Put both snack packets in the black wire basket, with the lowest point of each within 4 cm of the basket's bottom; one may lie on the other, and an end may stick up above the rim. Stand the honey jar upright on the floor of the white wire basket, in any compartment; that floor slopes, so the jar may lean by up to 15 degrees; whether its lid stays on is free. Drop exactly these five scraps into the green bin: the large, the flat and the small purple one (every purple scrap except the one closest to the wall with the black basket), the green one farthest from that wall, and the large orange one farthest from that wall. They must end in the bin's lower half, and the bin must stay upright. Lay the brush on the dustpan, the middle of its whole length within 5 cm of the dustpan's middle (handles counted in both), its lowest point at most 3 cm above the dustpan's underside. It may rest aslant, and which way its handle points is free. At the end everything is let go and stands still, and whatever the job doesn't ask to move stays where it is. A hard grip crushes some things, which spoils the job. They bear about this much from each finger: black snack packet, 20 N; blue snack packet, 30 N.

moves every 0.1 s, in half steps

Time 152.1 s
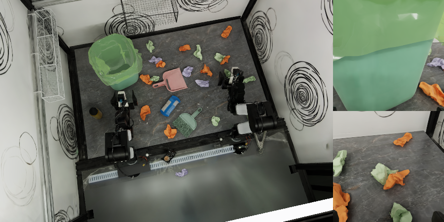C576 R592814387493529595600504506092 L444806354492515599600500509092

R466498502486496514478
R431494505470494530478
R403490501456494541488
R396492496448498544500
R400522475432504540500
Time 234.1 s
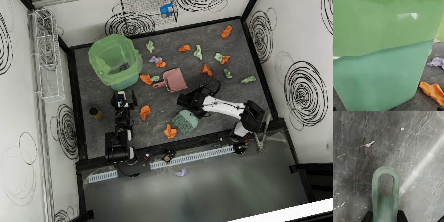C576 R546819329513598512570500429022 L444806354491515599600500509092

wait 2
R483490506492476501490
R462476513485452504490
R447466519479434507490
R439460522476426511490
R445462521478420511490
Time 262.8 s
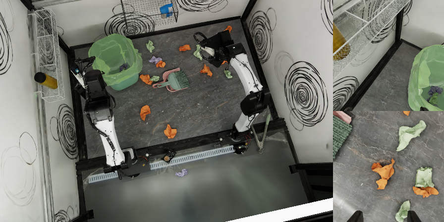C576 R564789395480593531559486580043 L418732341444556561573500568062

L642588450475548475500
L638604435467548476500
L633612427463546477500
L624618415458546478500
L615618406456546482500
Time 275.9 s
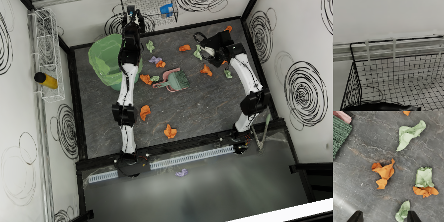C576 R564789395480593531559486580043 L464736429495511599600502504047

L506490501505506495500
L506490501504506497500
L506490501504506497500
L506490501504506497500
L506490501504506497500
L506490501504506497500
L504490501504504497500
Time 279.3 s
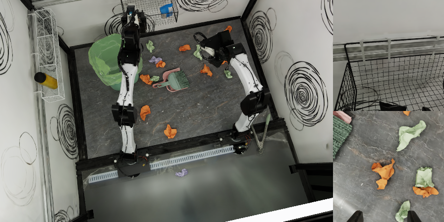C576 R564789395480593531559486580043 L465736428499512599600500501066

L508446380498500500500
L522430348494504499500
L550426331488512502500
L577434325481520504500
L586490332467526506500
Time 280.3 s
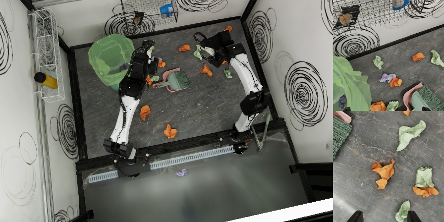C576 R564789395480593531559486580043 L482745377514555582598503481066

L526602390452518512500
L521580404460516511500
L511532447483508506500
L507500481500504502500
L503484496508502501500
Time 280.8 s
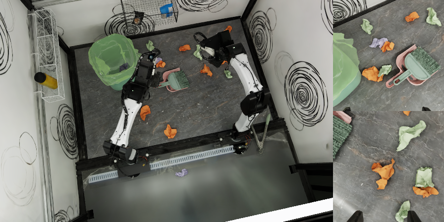C576 R564789395480593531559486580043 L485761363516575565596504473066

L504480497508502499500
L504482497508502499500
L504480497508502499500
L504480499508502499500
L504482497508502499500
L504480497508502499500
L504480497508502499500
L504482497508502499500
L504480497508502499500
L504482497508502499500
L504480497508502499500
L504480497508502499500
L529512463498508500527
L553542430488514500527
L572578396473518503514
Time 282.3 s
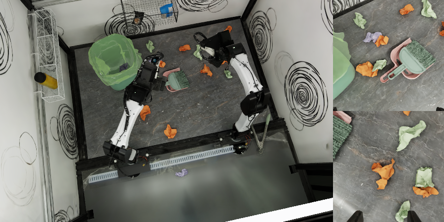C576 R564789395480593531559486580043 L490766358518578559595502468092

L572594380463518503500
L560602377459516507500
L551610372457514508500
L543612369456514510500
L536612365458514515500
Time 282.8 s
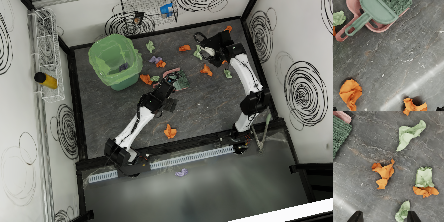C576 R564789395480593531559486580043 L503789334518593531590497456092

L527610366459514519500
L520612365459512521500
L509616370460510525500
L500620375462510529500
L494610392466508530500
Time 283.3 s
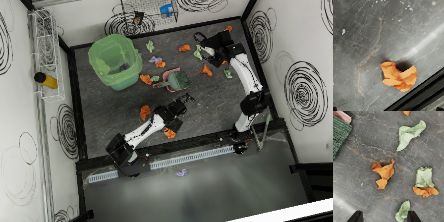C576 R564789395480593531559486580043 L507812308505600504585498447092

L492596408472508527500
L501556458490502513500
L511524495502500502500
L511506509506500497500
L503504504
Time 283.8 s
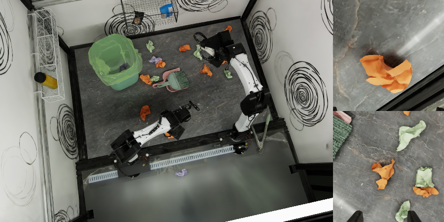C576 R564789395480593531559486580043 L509821302500600499584499446092

L498504500
L495504495
L493504495
L491504493
L491504493
L491504493
L491504493
L491504493499502506500
L491504493499502506500
L491504495
L491504495
L489546491499486508500
L486588486499472510500
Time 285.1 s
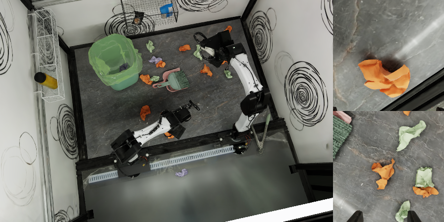C576 R564789395480593531559486580043 L509823303501600499586498449092

L486608486496474512500
L493602491499480508500
L508572503504490501500
L511556506506494497500
L508532503506500499493
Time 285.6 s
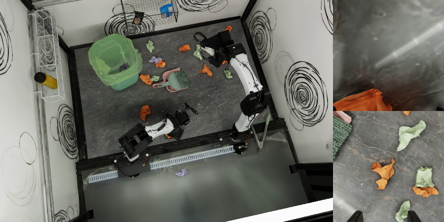C576 R564789395480593531559486580043 L508839302498600497591501458091

L502514500504502501493
L496510497502504502460
L495510495501502504460
L495512493501502504460
L491512491499502506460
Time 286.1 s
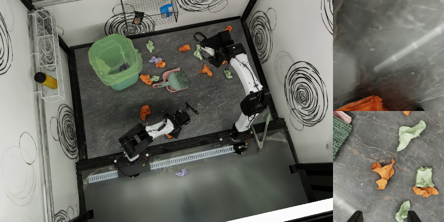C576 R564789395480593531559486580043 L510839303499600499591500459054

L491512489497504506460
L491510489497504506460
L489510489497504506490
L491508489497504506490
L491506489497504506490
L491504489497504506490
L487474488497504506490
L486442486497504506490
L489406489499504504490
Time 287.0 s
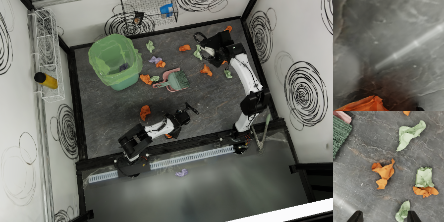C576 R564789395480593531559486580043 L509836303498600498591501459054

L495378491
L493416491500504500490
L488464484496504503490
L479500479493504509490
L482506484495504509490
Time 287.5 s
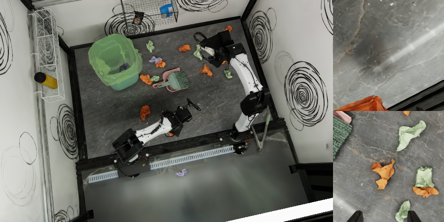C576 R564789395480593531559486580043 L511823304502600501591499459054

L484506484495504507490
L486506486495504507490
L486506486495504507490
L486506486495504507490
L486506486497504506490
L488506486497504506490
L487506488497504506490
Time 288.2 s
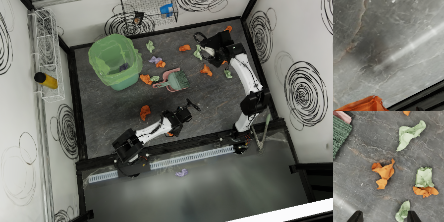C576 R564789395480593531559486580043 L511823304501600501591499459054

L489504489497504506490
L489504489497504506490
L489504489497504506490
L489504489497504506490
L491504489497504506490
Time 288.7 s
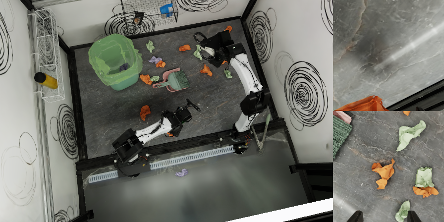C576 R564789395480593531559486580043 L510823303501600500591499458054

L491504491
L493504493
L493504493
L493504493
L493504493
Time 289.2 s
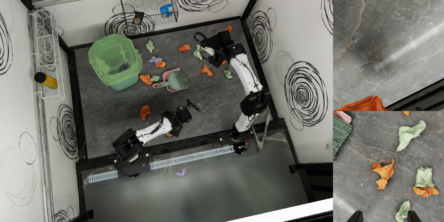C576 R564789395480593531559486580043 L510823303500600500591500458054

L493504493
L493504493
L495504493
L495504495
L496504497
L496504497
L498502500
hold
L491450523503494496490
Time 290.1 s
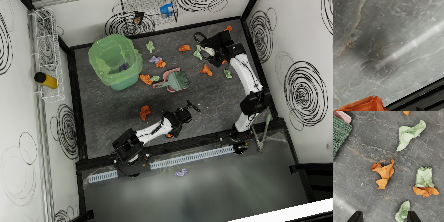C576 R564789395480593531559486580043 L509824302499600499590501457054

L482396546505486491490
L476358578514478484490
L469340597521472477490
L453350597521472481490
L443362593520474484490
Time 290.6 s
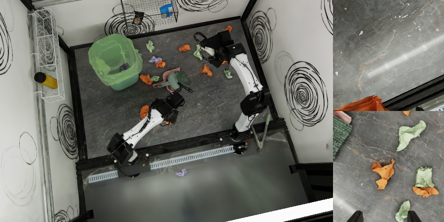C576 R564789395480593531559486580043 L506802317508599508596494471054

L436370592522474487490
L432372592524472487490
L425378595524472489490
L421384599525472491490
L414398602523472495490
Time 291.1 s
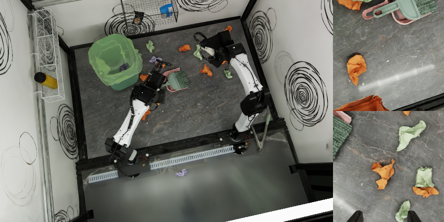C576 R564789395480593531559486580043 L490775339513596526599488493054

L408406601525472497490
L400410602527472497490
L392412601529470498490
L382420602530470500490
L376428603532470502490
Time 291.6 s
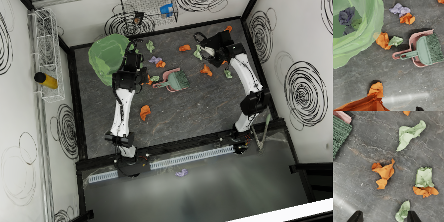C576 R564789395480593531559486580043 L468759359507590543598486514054

L371448610536472505490
L369462622537474507490
L373486627539478509490
L375496635541480509490
L388498618539482511490
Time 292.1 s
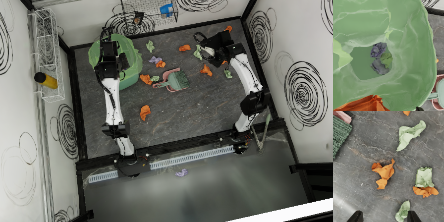C576 R564789395480593531559486580043 L443761378495585553594486530054

L400496604535486511490
L441490565523490507490
L474486529514494504490
L492478513512498504528
L491472511514498502528
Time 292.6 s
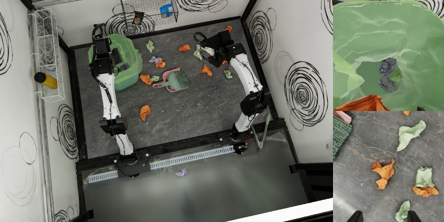C576 R564789395480593531559486580043 L434765385491583556593486535068

L491472511514498502525
L492472511514498502500
L491470511514498504500
L491468511514496504500
L490468513514498504500
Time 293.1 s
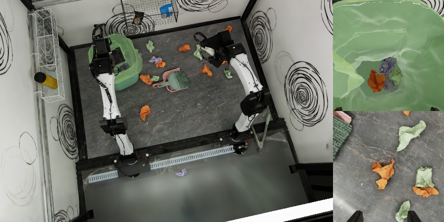C576 R564789395480593531559486580043 L434765385491583555593487535081

L490468513514498502500
L492468513514498502500
L490468513516498504500
L490468513516498504500
L490468513516498504500
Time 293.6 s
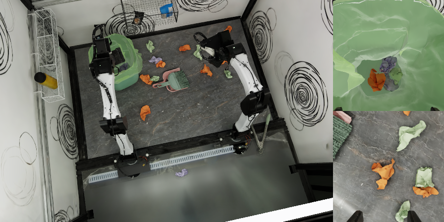C576 R564789395480593531559486580043 L434766384492583554593487535081

L490466515516498502500
L490464515516498502500
L490464515516498504500
L490464515516498504500
L490464515516496504500
L490464515516498504500
L490464515516498502500
L490464515516498502500
L490464515516498504500
L490464515516498504500
L525444493518502502479
L562424472522508501479
L601420435517514496488
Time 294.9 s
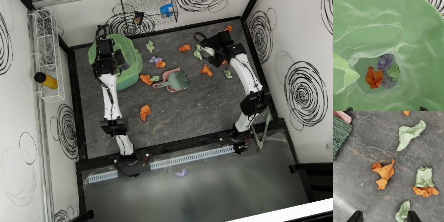C576 R564789395480593531559486580043 L440765382494584554594487531061

L619416405513516494500
L615420388507516491500
L608436385503516490500
L608462385495518491500
L610480385491522493500
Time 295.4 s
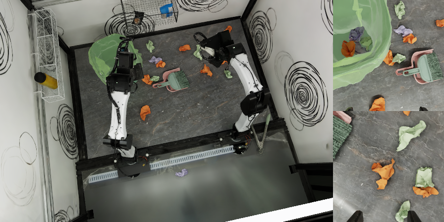C576 R564789395480593531559486580043 L464755362505585553597484516061

L611496387489524492500
L607506389489526492500
L603518390487526494500
L603524394489528494500
L600532398488528496500
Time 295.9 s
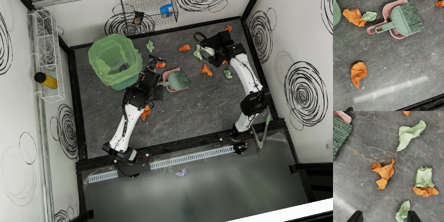C576 R564789395480593531559486580043 L491762335518592535598484491061

L598538400488528496500
L594542401491528495500
L591546403493528495500
L591550405495528495500
L593550407497528494500
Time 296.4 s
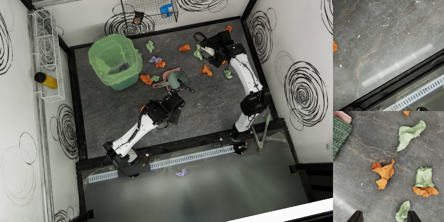C576 R564789395480593531559486580043 L510776311519597516593488466061

L591556407497528494500
L587558404495526493500
L580562397495526495500
L574568393494526497500
L563580387494526503500
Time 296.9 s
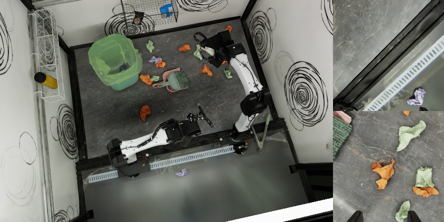C576 R564789395480593531559486580043 L522792286515599505582491443061

L557586384493526507500
L546588379495526507500
L536588376497526508500
L522584376497524508500
L516580379499524508500
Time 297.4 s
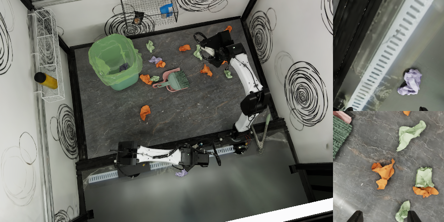C576 R564789395480593531559486580043 L526811259502600500565499424061

L509568396499518506500
L505558412499514504500
L504534450
L505514480498500498500
L508502497499496496500
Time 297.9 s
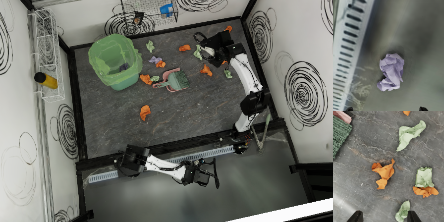C576 R564789395480593531559486580043 L525820245497600500555502416061

L508498501499496496500
L508498501499496496500
L508498501499496496500
L508498501499496496500
L508498503
L506498503
L504498503
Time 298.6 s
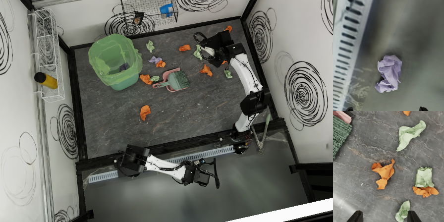C576 R564789395480593531559486580043 L526820245498600500555501416061

L502498502
L502498502
hold
L502498502
L502498502
L502496502
L502496502
L502496502
L504536503498496500504
L508576501
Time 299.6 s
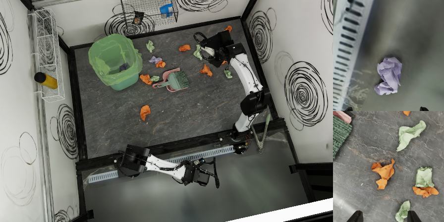C576 R564789395480593531559486580043 L526823245499600500556501417063

L508596501
L514596498
L523572495
L525556493499500492500
L523530495499500492493
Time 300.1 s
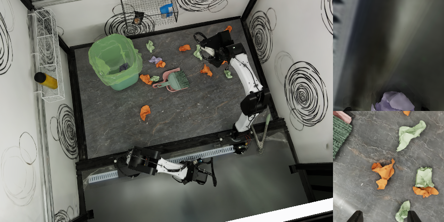C576 R564789395480593531559486580043 L526838245497600500557501418063

L517514496499500496493
L510506497500500498460
L504506499500500500460
L504506499500500500460
L502506498500500500478
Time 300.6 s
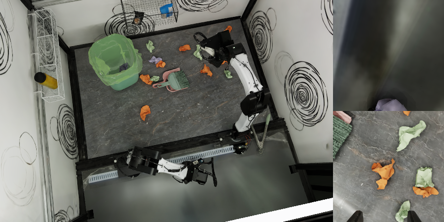C576 R564789395480593531559486580043 L527838245499600499557500418022

L502506498500500502479
L502506498500500502479
L502506498
L502504498
L502502500
L502500500
L500468500
L496436501
L498400500
L502374500499500496490
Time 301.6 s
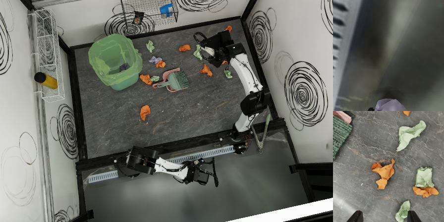C576 R564789395480593531559486580043 L528831245499600500557500418022

L498410500
L488462500502502502490
L479496503503502508490
L486502502503502508490
L490502501501500506490
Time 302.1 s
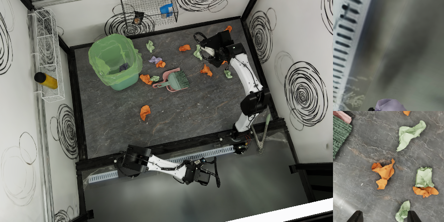C576 R564789395480593531559486580043 L528823245501600499557499418022

L492502499
L492502499
L494502499
L494502499
L494502499
L494502499
L494502499
L494502499
hold
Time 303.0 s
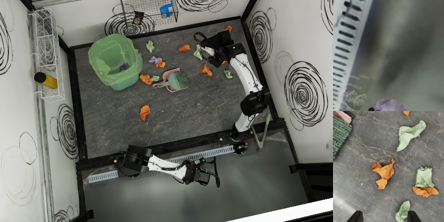C576 R564789395480593531559486580043 L527823245499600499557500418022

hold
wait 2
L506452531501492496490
L512404564499484490490
L515376603500472484490
L512366627499468476490
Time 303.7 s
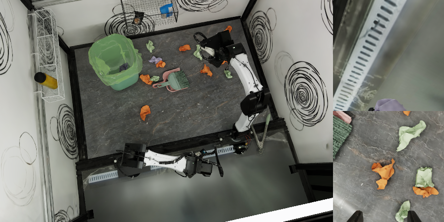C576 R564789395480593531559486580043 L530812256503600499567497426022

L492378636503468478490
L480392637505470480490
L473398632507470481490
L467398631509470479490
L457394628511468477490
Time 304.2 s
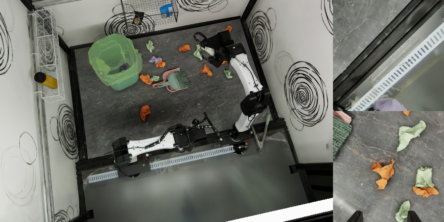C576 R564789395480593531559486580043 L526793285515599503585489449021

L449394626515468478490
L440394623517468478490
L434396620519468480490
L426400619520466482490
L420402617522466483490
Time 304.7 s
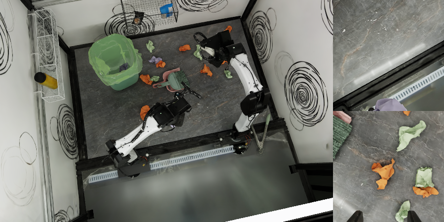C576 R564789395480593531559486580043 L513775311522596517595482476021

L413408614524466487490
L409412613526466489490
L405422613527466493490
L402432616527466495490
L394444617526468499490
